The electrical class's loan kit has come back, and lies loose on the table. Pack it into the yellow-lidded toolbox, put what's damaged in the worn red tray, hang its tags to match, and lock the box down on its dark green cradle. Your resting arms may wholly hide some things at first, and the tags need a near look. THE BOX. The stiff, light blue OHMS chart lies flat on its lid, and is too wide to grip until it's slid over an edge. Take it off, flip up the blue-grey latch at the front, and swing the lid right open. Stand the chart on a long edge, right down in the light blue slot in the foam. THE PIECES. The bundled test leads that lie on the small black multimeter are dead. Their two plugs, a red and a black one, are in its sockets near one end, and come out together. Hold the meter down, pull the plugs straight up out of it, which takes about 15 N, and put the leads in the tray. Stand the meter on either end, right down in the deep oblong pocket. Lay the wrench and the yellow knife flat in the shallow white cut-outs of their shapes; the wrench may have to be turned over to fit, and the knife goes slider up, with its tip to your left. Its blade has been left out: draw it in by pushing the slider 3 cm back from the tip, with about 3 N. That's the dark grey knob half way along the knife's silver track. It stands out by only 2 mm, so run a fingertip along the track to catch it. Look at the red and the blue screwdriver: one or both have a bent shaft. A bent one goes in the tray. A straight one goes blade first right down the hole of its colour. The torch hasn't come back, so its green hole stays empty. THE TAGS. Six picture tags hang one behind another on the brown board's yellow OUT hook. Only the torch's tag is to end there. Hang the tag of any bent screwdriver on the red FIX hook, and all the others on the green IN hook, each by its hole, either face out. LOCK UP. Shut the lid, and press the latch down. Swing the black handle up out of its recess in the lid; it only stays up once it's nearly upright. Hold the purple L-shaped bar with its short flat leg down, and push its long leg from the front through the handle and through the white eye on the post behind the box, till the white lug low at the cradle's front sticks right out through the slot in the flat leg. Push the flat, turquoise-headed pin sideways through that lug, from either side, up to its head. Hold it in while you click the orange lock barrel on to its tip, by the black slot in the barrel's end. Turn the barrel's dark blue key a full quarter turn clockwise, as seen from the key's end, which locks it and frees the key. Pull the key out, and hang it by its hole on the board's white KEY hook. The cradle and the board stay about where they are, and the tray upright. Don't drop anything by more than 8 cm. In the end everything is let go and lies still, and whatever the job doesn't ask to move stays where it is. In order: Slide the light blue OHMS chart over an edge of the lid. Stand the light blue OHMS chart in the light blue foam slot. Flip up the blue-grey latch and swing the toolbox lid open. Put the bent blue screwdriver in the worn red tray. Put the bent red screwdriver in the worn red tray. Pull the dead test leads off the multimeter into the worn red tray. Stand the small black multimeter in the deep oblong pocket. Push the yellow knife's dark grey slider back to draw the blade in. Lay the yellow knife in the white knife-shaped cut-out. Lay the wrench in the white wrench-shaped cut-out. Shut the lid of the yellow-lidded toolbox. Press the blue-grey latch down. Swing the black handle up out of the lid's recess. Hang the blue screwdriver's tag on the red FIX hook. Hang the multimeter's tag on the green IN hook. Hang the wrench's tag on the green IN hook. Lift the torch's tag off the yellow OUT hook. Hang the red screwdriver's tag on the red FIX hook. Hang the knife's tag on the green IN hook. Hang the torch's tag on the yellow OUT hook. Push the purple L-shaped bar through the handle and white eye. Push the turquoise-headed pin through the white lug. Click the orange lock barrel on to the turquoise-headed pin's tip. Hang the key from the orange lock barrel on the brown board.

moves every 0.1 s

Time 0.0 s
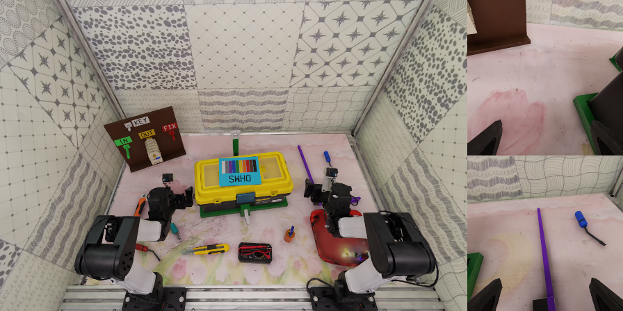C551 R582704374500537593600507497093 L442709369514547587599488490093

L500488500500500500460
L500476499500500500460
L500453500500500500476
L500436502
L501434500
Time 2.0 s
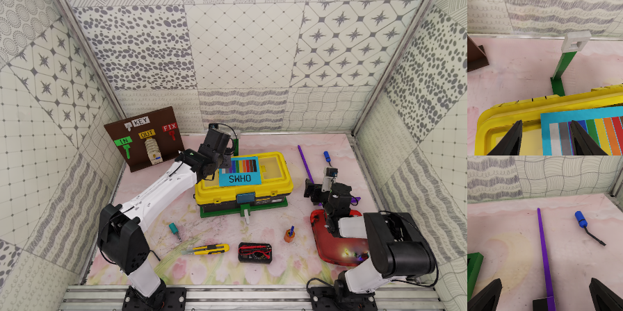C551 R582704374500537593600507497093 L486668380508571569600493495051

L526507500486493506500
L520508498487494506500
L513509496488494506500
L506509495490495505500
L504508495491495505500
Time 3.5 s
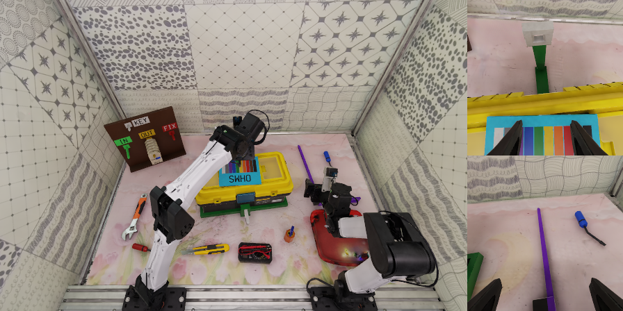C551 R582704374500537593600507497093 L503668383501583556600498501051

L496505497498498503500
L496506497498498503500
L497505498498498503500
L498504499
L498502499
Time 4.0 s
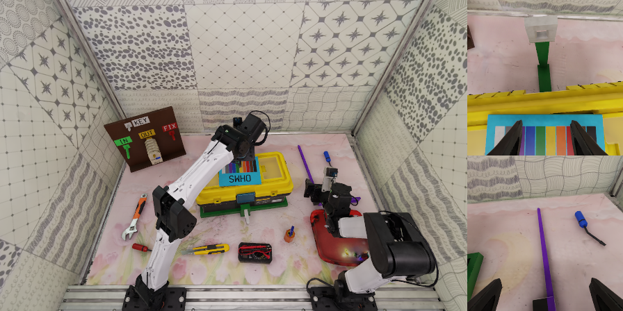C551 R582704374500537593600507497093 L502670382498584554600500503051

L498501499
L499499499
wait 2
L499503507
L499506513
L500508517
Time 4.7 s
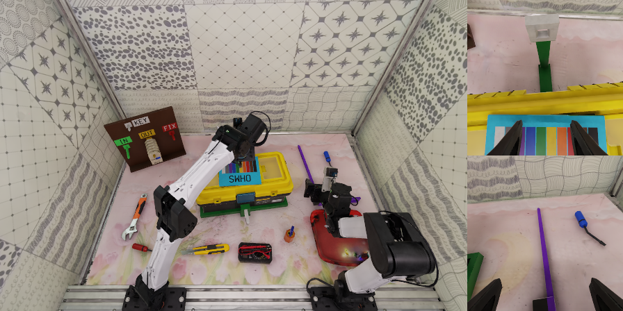C551 R582704374500537593600507497093 L502670383498584554600501503051

L501507515
L499509513
L499508510
L501508510
L502509509
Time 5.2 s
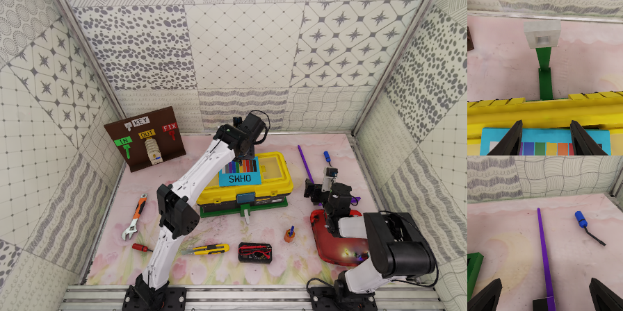C551 R582704374500537593600507497093 L502672386497584554600501504051

L502512507
L501515506
L501515505
L501506505
L500501503
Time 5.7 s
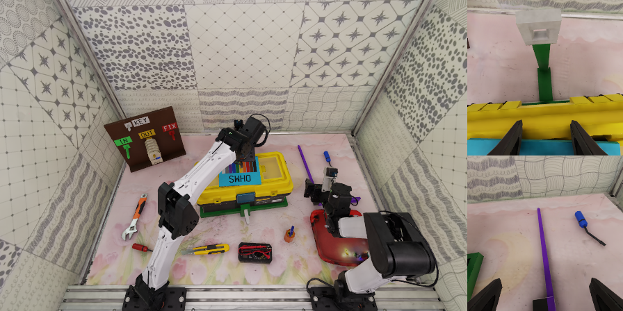C551 R582704374500537593600507497093 L503676387497584554600501504051

L499501502
L499501501
L498501500
L498501500
L498501500
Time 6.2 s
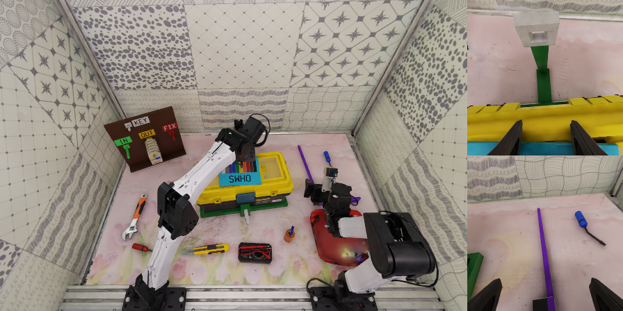C551 R582704374500537593600507497093 L503677387498584555600500504051

L498501500
L498501500
L498501499
L498501499
L499501499
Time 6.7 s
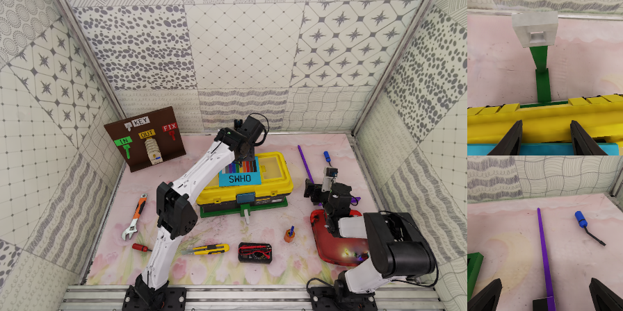C551 R582704374500537593600507497093 L503677388499584554600500502051

L499501499
hold
L499503495
L500504491
L501504484
L503504478
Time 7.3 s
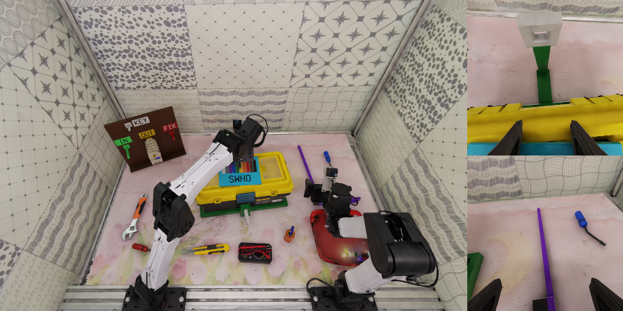C551 R582704374500537593600507497093 L502676387499583556600500503051

L503505474
L507505472
L509505473
L509505475
L509505478
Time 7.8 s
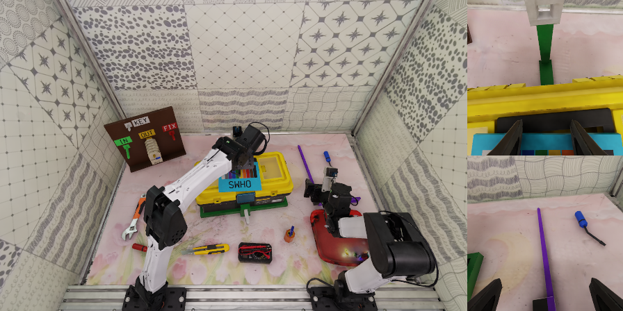C551 R582704374500537593600507497093 L501676379498583556600501503051

L508505484
L507506485
L507506485
L508506482
L508506481
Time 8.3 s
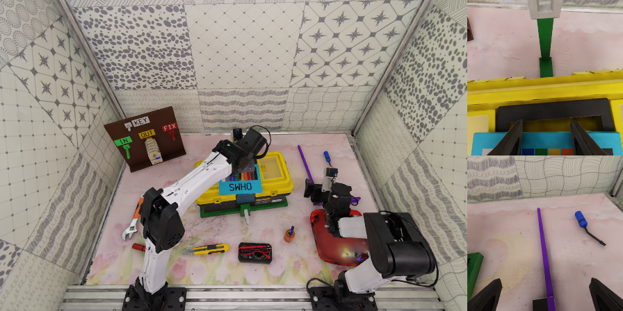C551 R582704374500537593600507497093 L502676376497582557600501504051

L508507481497500499500
L508507484497501499500
L507507487497501499500
L507507490497500499500
L507507490497500499500
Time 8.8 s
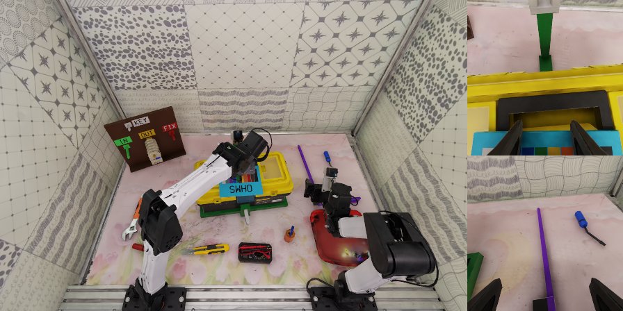C551 R582704374500537593600507497093 L502676374497582557600501504051

L507507490497500499500
L507507490497500499500
L506506491497501499500
L505507493496501499500
L504506494496501499500
